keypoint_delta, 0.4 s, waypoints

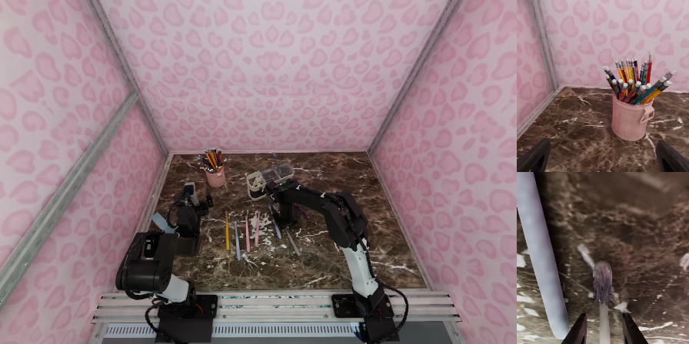R 112 875 399, 8 98 -17, 93 -1 37, 31. L -265 731 501, -12 6 99, 99 2 12, 92. Camera 889, -1 77 63, 100 1 0

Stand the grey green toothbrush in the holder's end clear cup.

R503489501526500516469501493
